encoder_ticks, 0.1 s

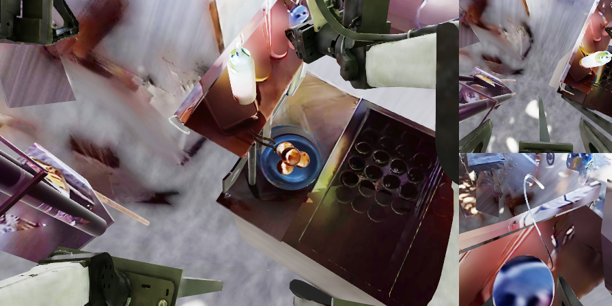R joints 16 131 77 22 -21 -12, 545 -13 302, 67 56 -49, 64 -77 -1, 47. L joints 13 76 98 -85 6 11, 266 277 577, 47 1 -88, 2 -100 0, 92. Camera 53 -1 827, 36 14 -92, 17 -98 -9
2227,3539,2923,2303,1811,1914,47,2200,2913,3165,1076,2116,2172,92

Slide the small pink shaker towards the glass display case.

2225,3527,2909,2304,1810,1913,48,2200,2913,3165,1076,2116,2172,92
